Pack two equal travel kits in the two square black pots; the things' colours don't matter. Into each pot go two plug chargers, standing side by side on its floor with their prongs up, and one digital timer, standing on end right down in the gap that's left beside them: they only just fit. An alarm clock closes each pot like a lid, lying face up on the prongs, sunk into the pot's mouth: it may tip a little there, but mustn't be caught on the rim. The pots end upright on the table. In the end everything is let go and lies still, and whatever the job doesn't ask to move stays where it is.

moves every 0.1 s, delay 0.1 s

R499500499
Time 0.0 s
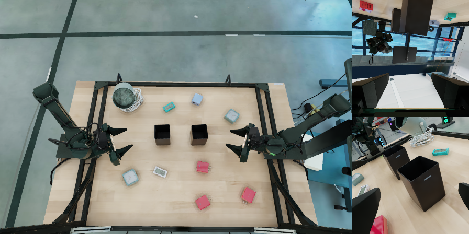C566 R560728326410525535541530586080 L451719325592507539460512591080

R497501496501499499500
R495502492502498498500
R492504489503497497500
R490505485504496496500
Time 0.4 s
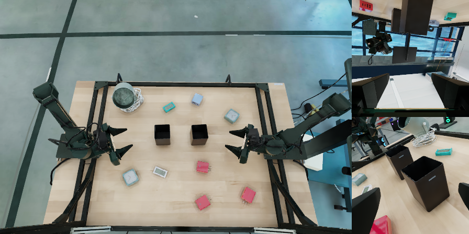C566 R559728324409525533540530587080 L451719325592507539460512591080

R488506482505495496500
R487510478505494496500
R486513477505494496500
R486516475506494495500
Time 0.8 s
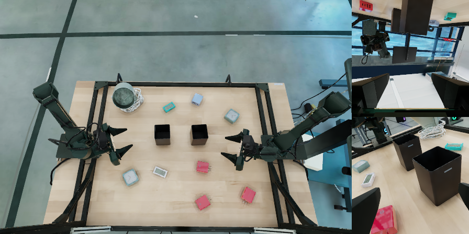C566 R554732317409529529536521591080 L451719325592507539460512591080

R487519474506494495500
R488522474506494495500
R490524475506493495500
R493525477506494496500
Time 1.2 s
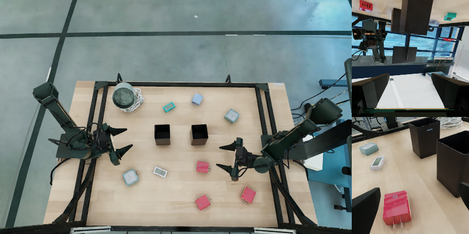C566 R549740307409533524529511595080 L451719325592507539460512591080

R495525480505495496500
R496523482504495497500
R497520487504496497500
R499515491503497498500
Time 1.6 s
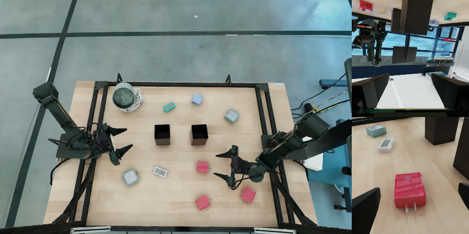C566 R547749300409536520522503597080 L451719325592507539460512591080

R500510495502498499500
R500504498
hold
hold
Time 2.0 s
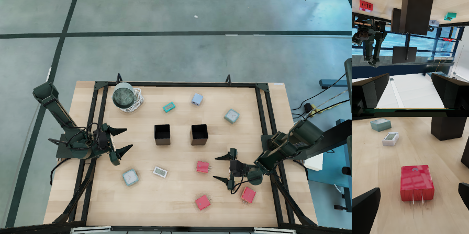C566 R547752298409536518520501598080 L451719325592507539460512591080

hold
hold
R496505500500500499460
R492509500500500500460
R491512501501500500468
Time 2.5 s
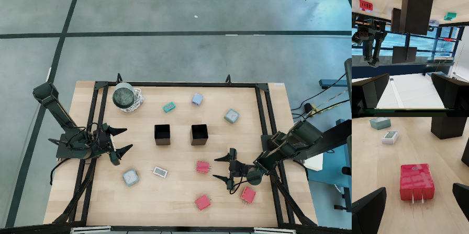C566 R546754298409537518520501598058 L451719325592507540460512591080

R493512501500500500488
R495513501
R496513501
R497512500
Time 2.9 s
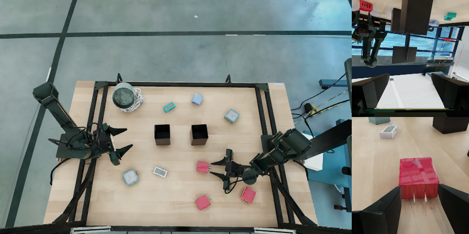C566 R544759298409537518520501598037 L451719325592507540460512591080

R497511500
R498507500
R499503501501500500463
R500501500501500500463
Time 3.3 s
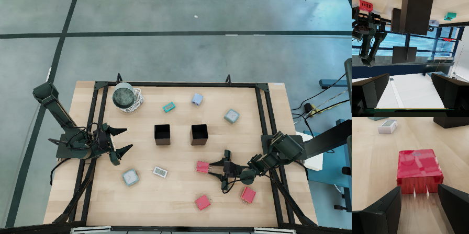C566 R543762298409537518520501598031 L451719325592507540460512591080

R500500501500501500476
R500500501500500500486
R500501501500500500486
R500500500500500500486
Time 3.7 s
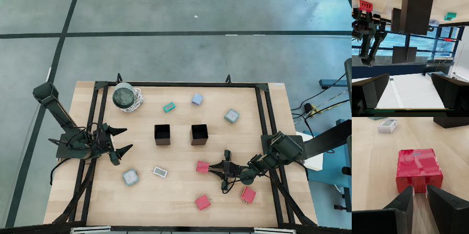C566 R543762299409537518520500598015 L451719325592507540460512591080

R500494500
R501488500
R501486501
R501486501
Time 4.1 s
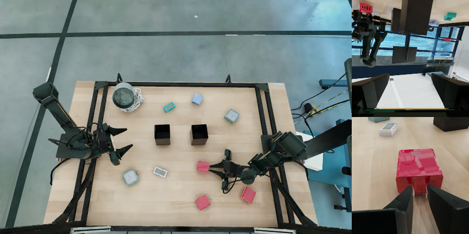C566 R543759298409537518520500598015 L451719325592507540460512591080

R500485500
R500485500
R500491500
R500497499
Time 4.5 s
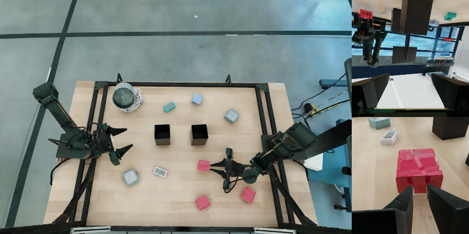C566 R543754299409537518520500598015 L451719325592507540460512591080

hold
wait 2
R499500500
R496500499497501500490
R492500498494503499490
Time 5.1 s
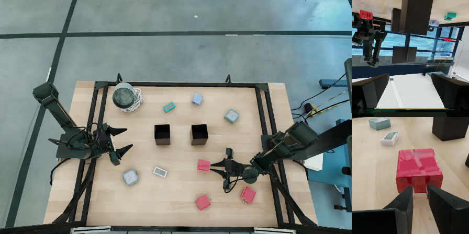C566 R543753299409537518520501598015 L451719325592507540460512591080

R488500498491505498490
R484500498488506498490
R481499498486507497490
R478498499483508497490
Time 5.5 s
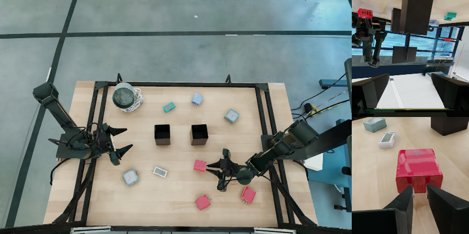C566 R537754298411542520527513595015 L451719325592507540460512591080

R476497500481510497490
R475494502479512497490
R474491505478513496490
R474489507477514496490
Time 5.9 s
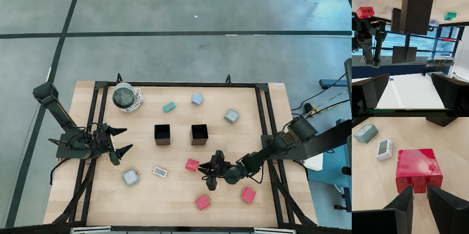C566 R528752298416551520542536583015 L451719325592507540460512591080

R475486510476516496490
R478483513475518495490
R479479515474519496490
R482477517474520496490
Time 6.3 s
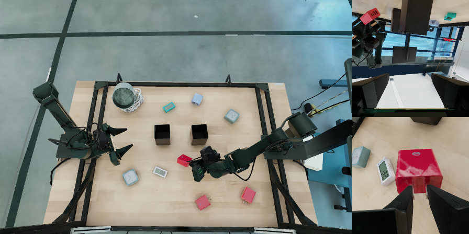C566 R518746301425563520562557555015 L451719325592507540460512591080

R486477519474521496490
R489474521475522495490
R493473521476522496490
R497471523477522496490
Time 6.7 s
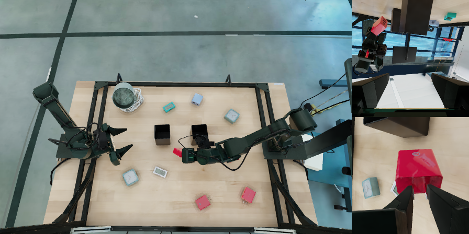C566 R512736309434573518575565511015 L451719325592507540460512591080

R500471522478522496490
R503472520479521496490
R506475519481520497490
R507476517483518497490
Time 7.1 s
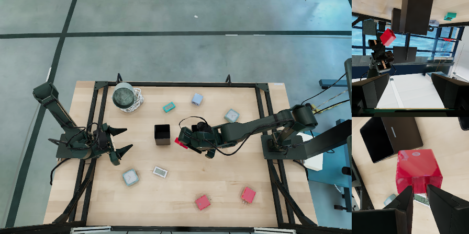C566 R512724317443581514575558469015 L451719325592507540460512591080

R508479515486516497490
R509481512488514498490
R508485509490512498490
R506489507493508498490
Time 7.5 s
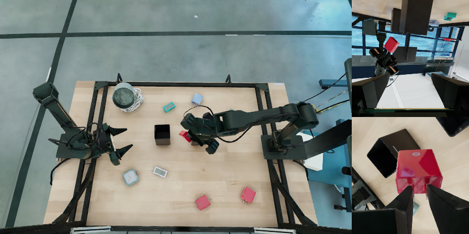C566 R514716323449585511567548443015 L451719325592507540460512591080

R503493504496505499490
R501497501
hold
hold
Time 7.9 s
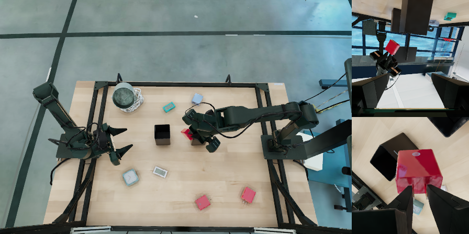C566 R515713325450586510563544436015 L451719325592507540460512591080

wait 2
R501501502498502500490
R504504506494507499490
R508507511488514497490
R512510514483521496490
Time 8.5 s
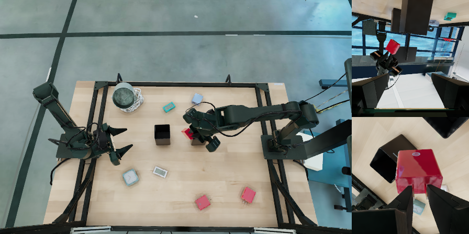C566 R516714326452587508560540430015 L451719325592507540460512591080

R515512517480526495490
R516511517479528495490
R516510516480527495490
R515509513482525495490
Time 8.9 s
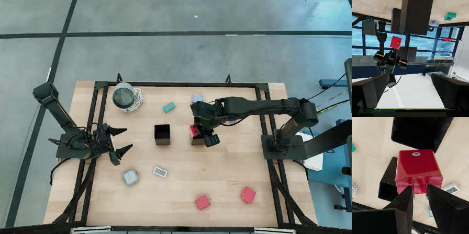C566 R522718334458591501531515406015 L451719325592507540460512591080

R512507510486520495490
R508505506491513497490
R503502502496505499490
R501502500
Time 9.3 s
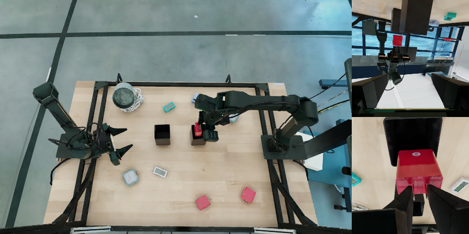C566 R526720338463593496507499400015 L451719325592507540460512591080

hold
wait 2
R500506500
R500512500
R500516499
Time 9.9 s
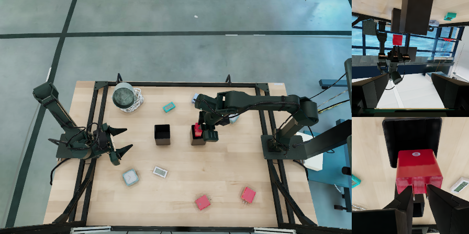C566 R526721338462593496507498400015 L451719325592507540460512591080

R500516499500500499490
R500510500
R500510499
R498513499
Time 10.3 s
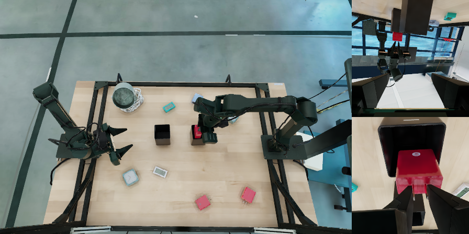C566 R526726337463593495507498400015 L451719325592507540460512591080

R498515498
R498514498
R499509499
R499510499
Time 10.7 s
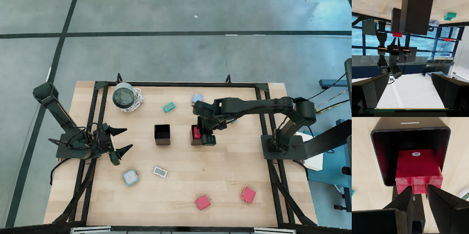C566 R525731337463593495508498400015 L451719325592507540460512591080

R498512498
R498515498
R498516498
R499510499
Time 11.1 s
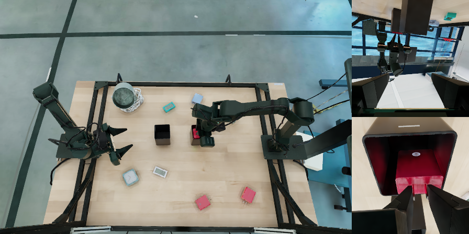C566 R524736336463593495508498400015 L451719325592507540460512591080

R500510499
R500511500
R500516500
R500511500
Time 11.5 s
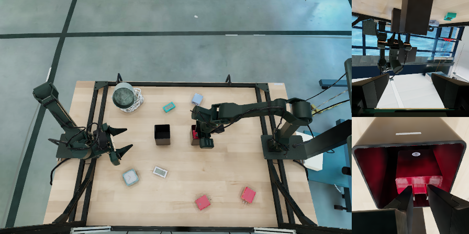C566 R524741336463593495508498400015 L451719325592507540460512591080

R500507500
R500506500
R500505500
R500503499
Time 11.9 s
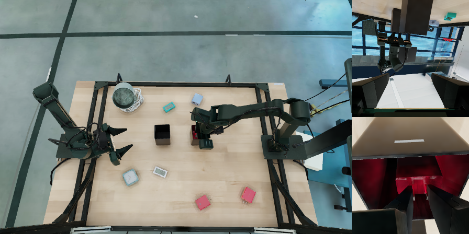C566 R524744336463593495508498400015 L451719325592507540460512591080

R501501501500500500514
R500500501501500500505
hold
hold
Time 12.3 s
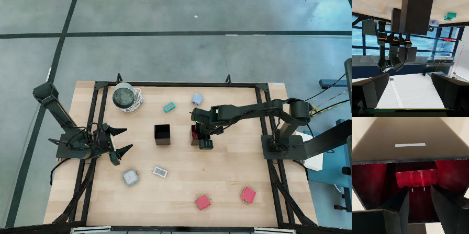C566 R524744336463593496507498400021 L451719325592507540460512591080

hold
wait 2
R500495500
R500489500
R500486500
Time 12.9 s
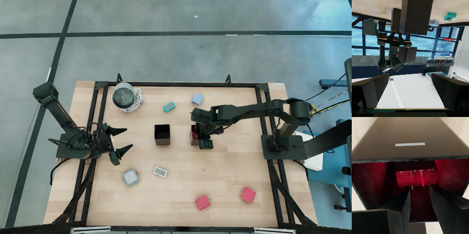C566 R524743336464593496507499400020 L451719325592507540460512591080

R500486500
R499487500
R500487500
R499486500500500501516
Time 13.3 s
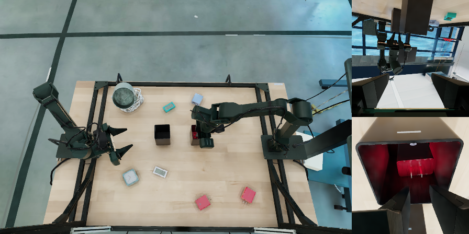C566 R524738336464593496508499400020 L451719325592507540460512591080

R500486500500500501516
R500486500500500500511
R500485499
R500485500
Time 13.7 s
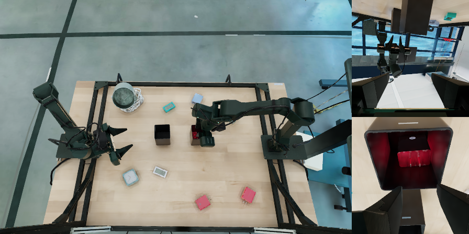C566 R524733336463593496508499400035 L451719325592507540460512591080

R500484500
R500490500
R500497500
hold
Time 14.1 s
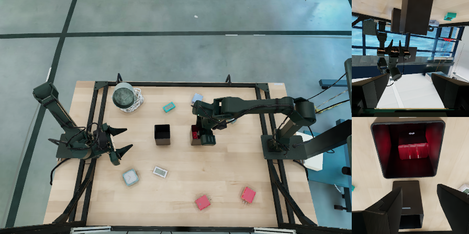C566 R524728336463593496508499400035 L451719325592507540460512591080

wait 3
R499501498501498501500
R498503496502495501500
R496504494503492502500
R495504493505489503500
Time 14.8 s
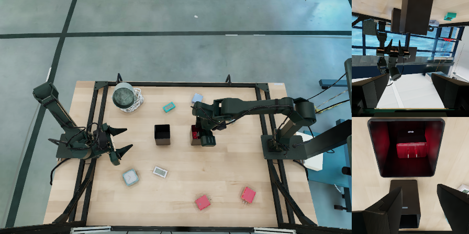C566 R524729335462592496512500401035 L451719325592507540460512591080

R495506491506487503500
R494506489508485504500
R493506487509483505500
R493507485510481505500
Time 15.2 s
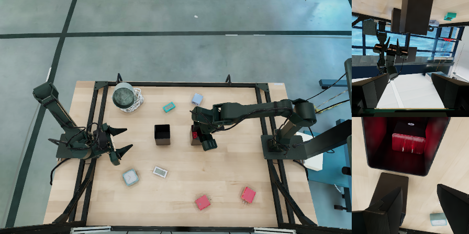C566 R521731330459591496530510405035 L451719325592507540460512591080

R493507483510479505500
R493507481511478506500
R494509480513476507500
R494508478514475508500
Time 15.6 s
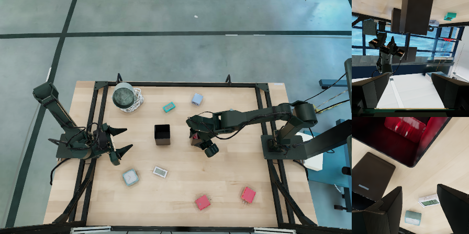C566 R519734323453588495556525421035 L451719325592507540460512591080

R495508477514474508500
R495508475515474509500
R497508474516473509500
R498506474517473510500
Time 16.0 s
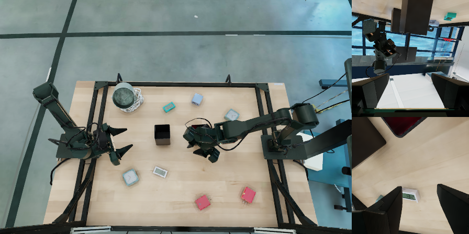C566 R517738313445584494575546452035 L451719325592507540460512591080

R500507473518472510500
R501507473518473511500
R502505473519473512500
R504505472519473512500
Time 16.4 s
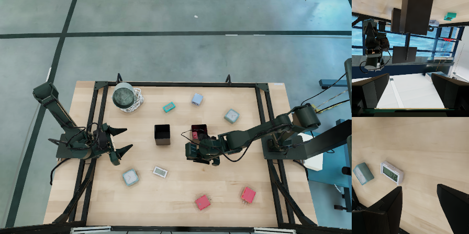C566 R518741302437577490578563496035 L451719325592507540460512591080

R506504472520473512500
R508504473520474512500
R509503473520475513500
R511503475520476514500
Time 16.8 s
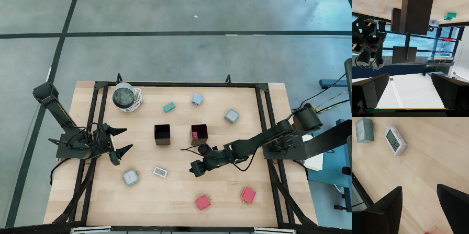C566 R521743291430570484560569541035 L451719325592507540460512591080

R512502475519477514500
R513501477519478514500
R514500478519479514500
R515499479519480514500
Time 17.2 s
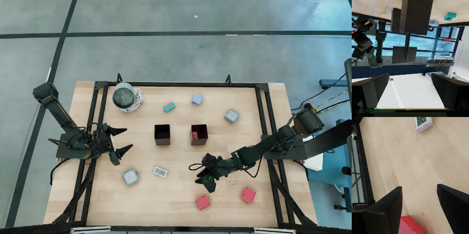C566 R526745282424561478528562574035 L451719325592507540460512591080

R515498480518481514500
R515497482517482515500
R516498484516483514500
R516498485515485513500
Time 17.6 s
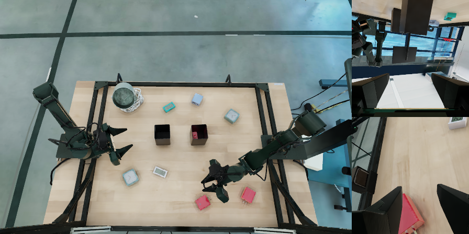C566 R532745275420552470495543590035 L451719325592507540460512591080

R515496486514486513500
R515497488513488512500
R514497491512489512500
R512496492511490511500
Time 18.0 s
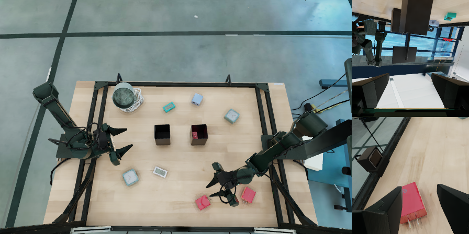C566 R538744270418545464471523593035 L451719325592507540460512591080

R511498493510491510500
R510498494508493508500
R509498495507495507500
R507498496505496505500
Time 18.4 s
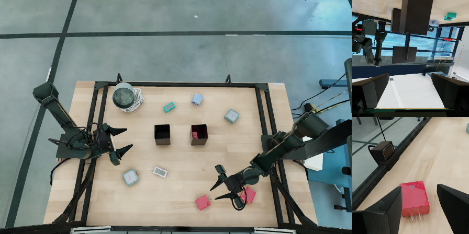C566 R542743267418539459458506591035 L451719325592507540460512591080

R505498498504497504500
R502499499502498503500
hold
hold
